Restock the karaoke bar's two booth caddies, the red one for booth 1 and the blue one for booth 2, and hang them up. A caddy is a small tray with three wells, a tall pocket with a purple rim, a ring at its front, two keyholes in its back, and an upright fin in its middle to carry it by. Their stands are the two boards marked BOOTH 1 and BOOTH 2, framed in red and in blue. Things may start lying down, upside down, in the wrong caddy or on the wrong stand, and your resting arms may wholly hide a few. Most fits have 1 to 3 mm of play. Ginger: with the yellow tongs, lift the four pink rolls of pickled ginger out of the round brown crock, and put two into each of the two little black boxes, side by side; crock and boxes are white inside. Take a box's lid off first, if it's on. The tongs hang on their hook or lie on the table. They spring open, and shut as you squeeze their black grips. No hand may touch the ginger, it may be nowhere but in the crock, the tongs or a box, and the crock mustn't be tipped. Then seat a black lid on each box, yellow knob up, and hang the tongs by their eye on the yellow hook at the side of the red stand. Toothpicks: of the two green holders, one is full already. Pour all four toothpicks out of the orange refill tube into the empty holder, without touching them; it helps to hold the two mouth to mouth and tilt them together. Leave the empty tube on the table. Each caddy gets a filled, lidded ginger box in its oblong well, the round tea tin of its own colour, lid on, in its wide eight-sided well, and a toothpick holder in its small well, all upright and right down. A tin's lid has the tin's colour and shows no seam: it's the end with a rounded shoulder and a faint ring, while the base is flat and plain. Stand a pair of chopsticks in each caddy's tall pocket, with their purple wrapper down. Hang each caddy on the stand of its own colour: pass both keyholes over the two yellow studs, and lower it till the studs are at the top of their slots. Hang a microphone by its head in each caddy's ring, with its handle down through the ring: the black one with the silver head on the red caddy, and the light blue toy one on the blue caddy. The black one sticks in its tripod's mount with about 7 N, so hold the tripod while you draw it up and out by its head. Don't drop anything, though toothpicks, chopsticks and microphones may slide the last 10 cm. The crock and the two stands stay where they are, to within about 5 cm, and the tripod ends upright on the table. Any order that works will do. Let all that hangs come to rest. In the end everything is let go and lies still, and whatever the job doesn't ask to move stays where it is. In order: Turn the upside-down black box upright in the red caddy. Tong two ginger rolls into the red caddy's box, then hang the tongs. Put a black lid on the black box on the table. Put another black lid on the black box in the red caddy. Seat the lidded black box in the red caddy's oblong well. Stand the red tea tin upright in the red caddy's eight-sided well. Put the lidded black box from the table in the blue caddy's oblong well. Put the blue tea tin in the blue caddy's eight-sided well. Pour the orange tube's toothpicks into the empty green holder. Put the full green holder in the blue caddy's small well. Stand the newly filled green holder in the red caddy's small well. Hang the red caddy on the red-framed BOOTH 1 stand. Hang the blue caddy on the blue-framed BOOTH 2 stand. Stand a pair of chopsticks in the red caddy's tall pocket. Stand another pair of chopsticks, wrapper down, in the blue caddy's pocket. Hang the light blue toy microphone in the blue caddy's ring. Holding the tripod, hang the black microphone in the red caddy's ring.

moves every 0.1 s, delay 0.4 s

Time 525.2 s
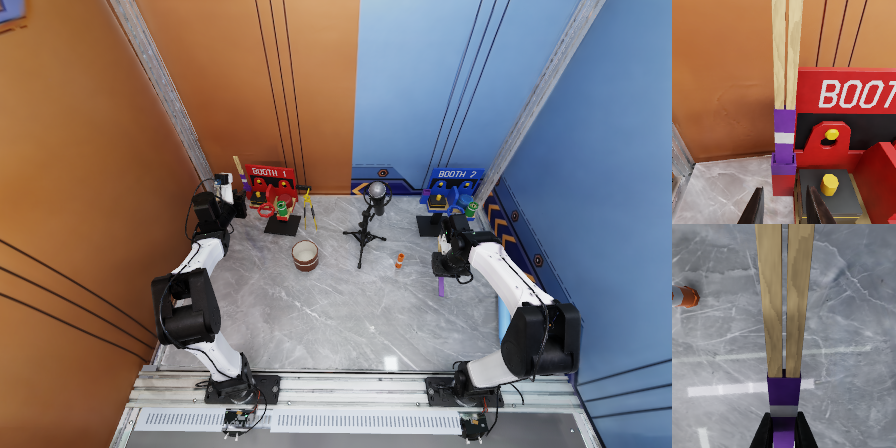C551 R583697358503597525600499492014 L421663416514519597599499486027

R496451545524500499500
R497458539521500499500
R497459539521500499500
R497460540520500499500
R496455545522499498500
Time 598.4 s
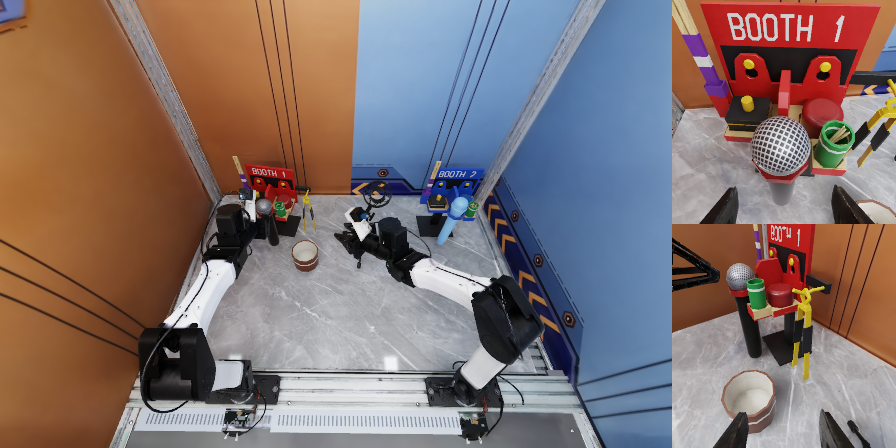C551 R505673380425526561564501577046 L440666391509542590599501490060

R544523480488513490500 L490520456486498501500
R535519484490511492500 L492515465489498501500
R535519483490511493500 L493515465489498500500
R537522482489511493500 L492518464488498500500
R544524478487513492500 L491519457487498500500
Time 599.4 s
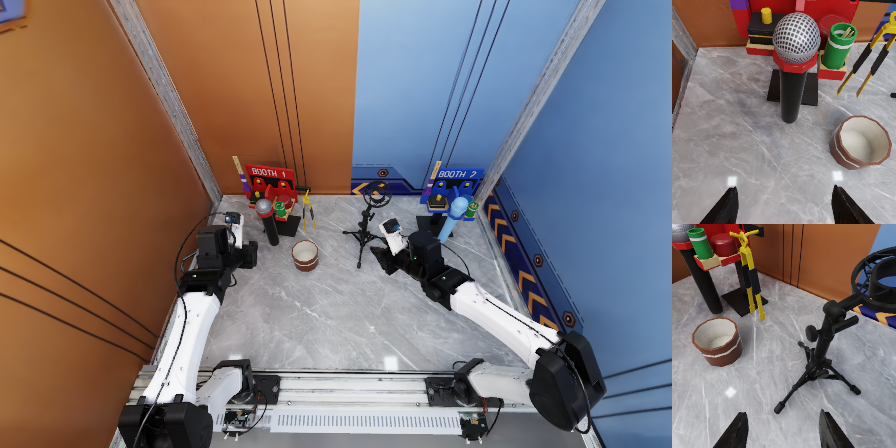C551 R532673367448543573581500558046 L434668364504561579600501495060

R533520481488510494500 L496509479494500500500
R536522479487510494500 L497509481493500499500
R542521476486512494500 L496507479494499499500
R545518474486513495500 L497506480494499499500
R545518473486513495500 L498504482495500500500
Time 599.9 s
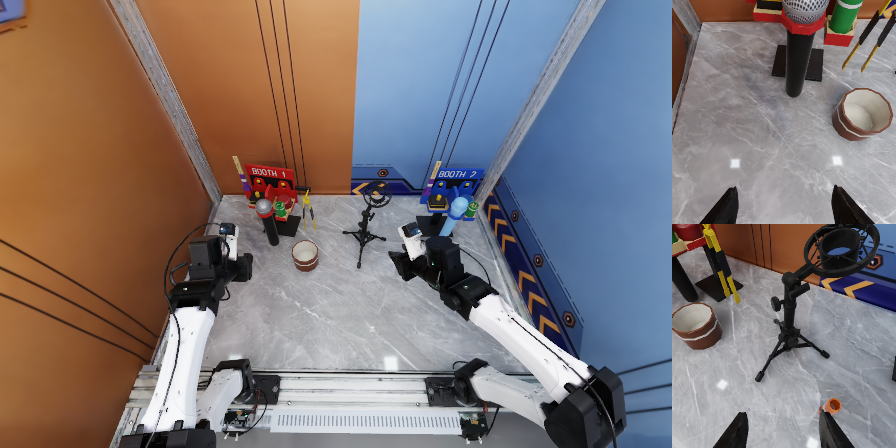C551 R545672361459550576588500547046 L432670354502567574600501496060

R542519473485512495500 L497503485496500500500
R542515474486512496500 L497501487497500500500
R542511476487512496500 L497499489498500499500
R536506479489510497500 L498499491
R534504481490509498500 L498497492499500499500
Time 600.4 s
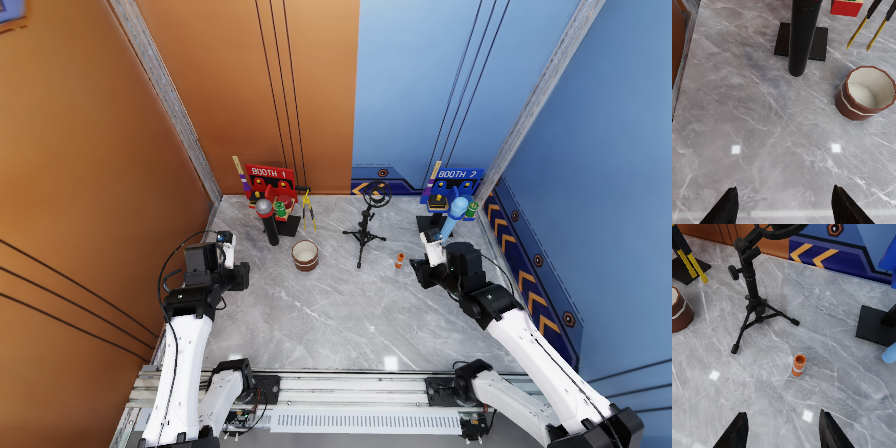C551 R561673353473559576594500534046 L431673347501573569600501498060

R533504481490508498500 L499496493500499500500
R522506485491505499500 L499495495
R517505485492503500500 L499494498
R515505486493502500500 L499495500
R512504489494502500500 L498494501
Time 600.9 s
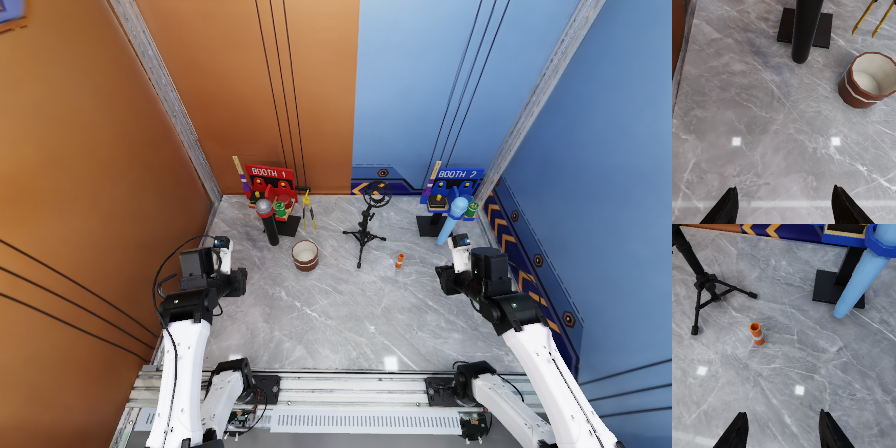C551 R578673346489566574599500515046 L429674343501575566600501499060

R511503490494501500500 L498494501
R508503491494500501500 L498494501
R508504492495501501500 L498495501
R506504493495500501500 L499497500
R503504494496500501500
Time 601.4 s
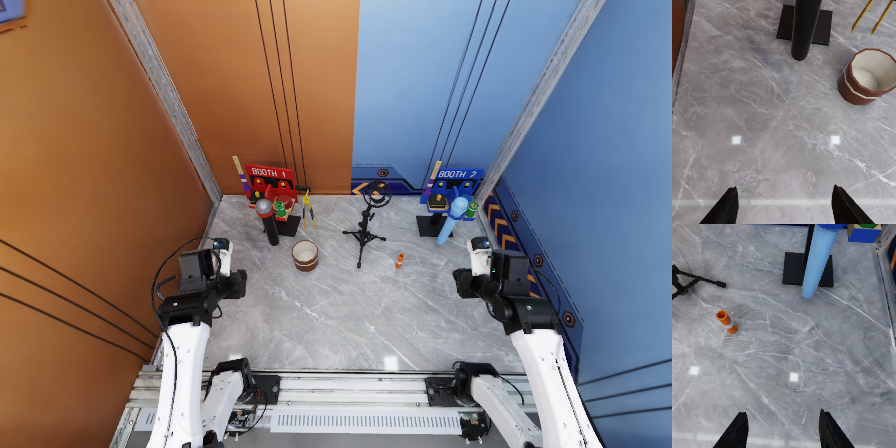C551 R588673342497570571600499505046 L430673342500575566600501499060

R504503495496500501500
R504502495497500501500
R505502496496500501500
R504502496497500501500
R501502497497499501500
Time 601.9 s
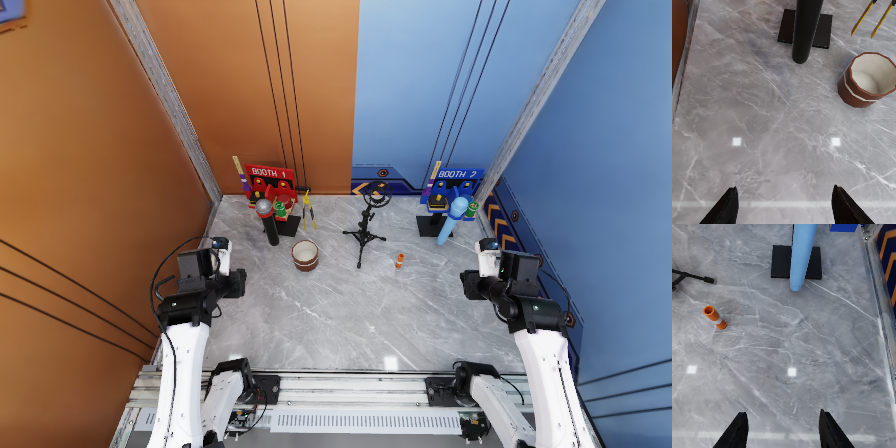C551 R592673340500572569600499500046 L429672342500575567600501499060

R498502497497498501500
R496503498497498502500
R496502498498498502500
R496503498498498502500
R496503498498498501500
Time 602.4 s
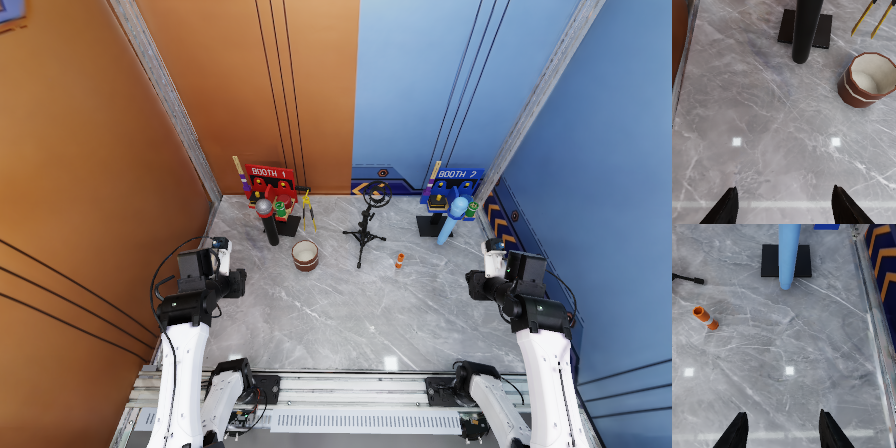C551 R595672339503573569600499497046 L429672342500575567600501499060

R497503498
R498502499
R498501500
hold
hold
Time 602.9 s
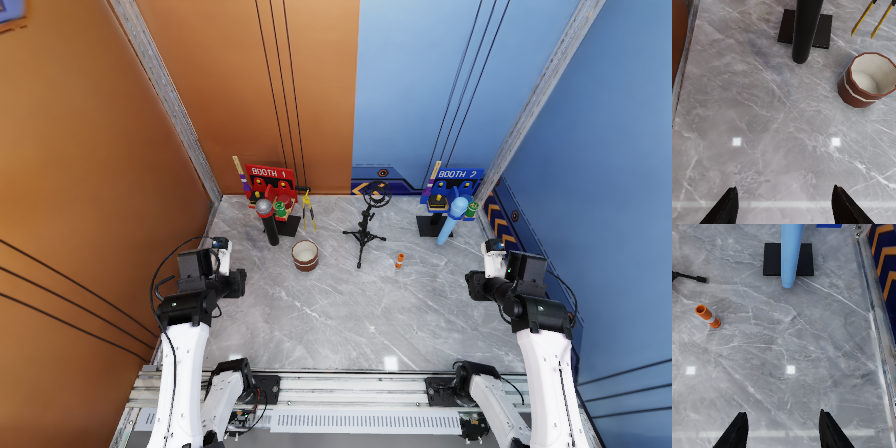C551 R595672339502573568600500498046 L429672342500575567600501499060

hold
hold
hold
hold
hold
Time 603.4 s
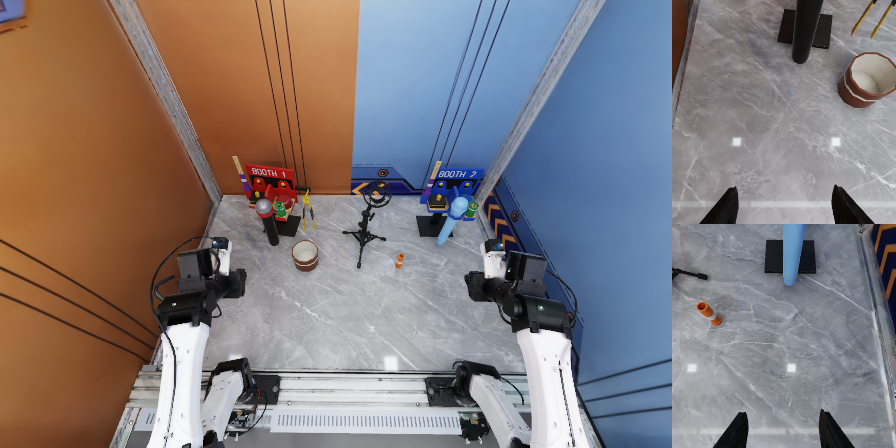C551 R594672339501574568600500498046 L429672342500575567600501499060

hold
hold
hold
hold
hold
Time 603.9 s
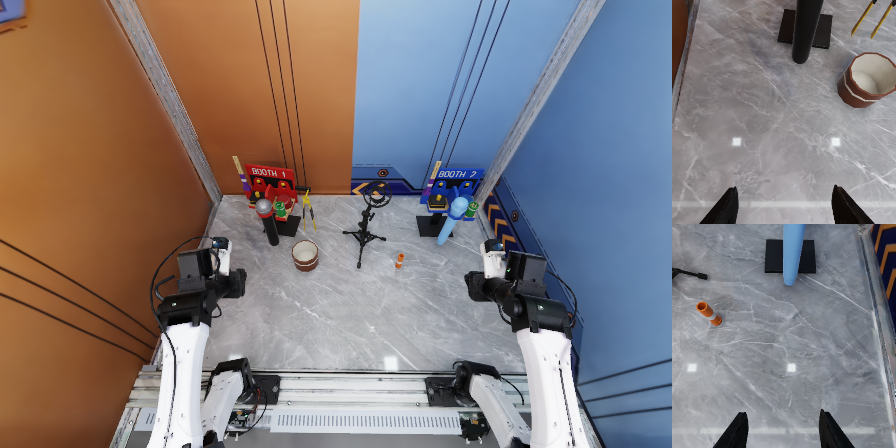C551 R594672339501574568600500498046 L429672342500575567600501499060

hold
hold
hold
hold
hold
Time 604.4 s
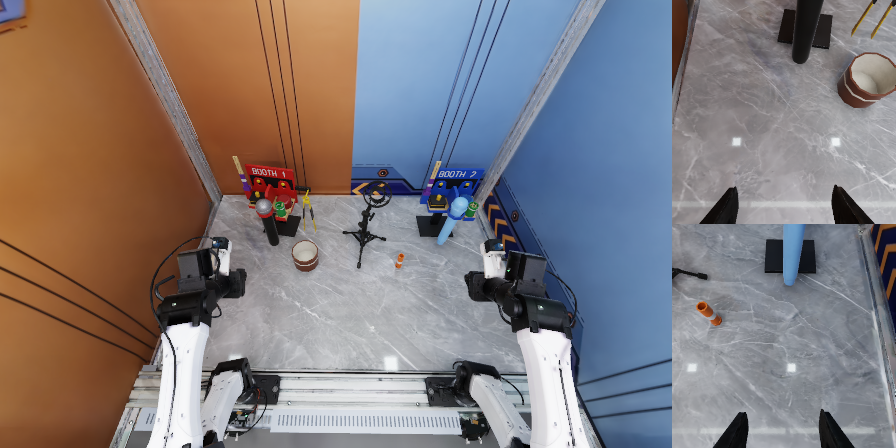C551 R594672339501574568600500498046 L429672342500575567600501499060

done
